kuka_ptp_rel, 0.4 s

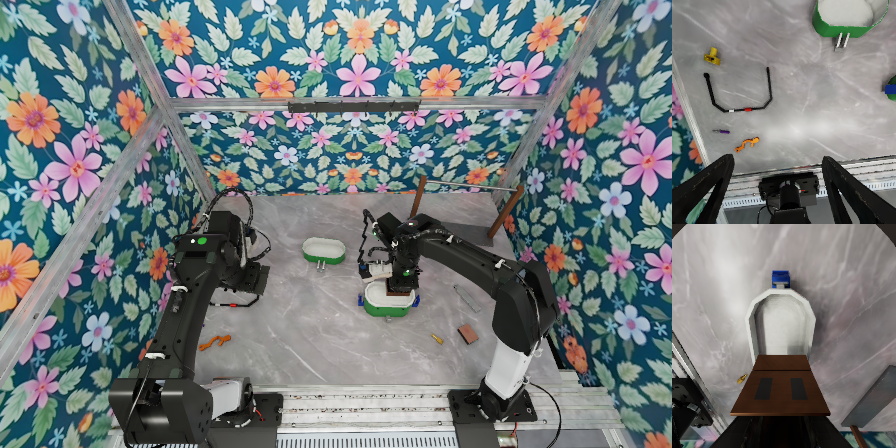R joints 36 105 88 -73 0 -51, 278 -103 125, -1 0 -100, 100 -4 -1, 31. L joints 0 73 73 -75 3 9, 251 294 206, 25 -5 -97, -18 -98 0, 88. Camera -114 71 888, 63 0 -78, -2 -100 -1

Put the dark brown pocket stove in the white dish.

R: PTP_REL {A1 0.70, A2 0.66, A3 -0.68, A4 1.30, A5 -0.28, A6 0.29}
R: GRIP(54.7)
L: GRIP(87.6)
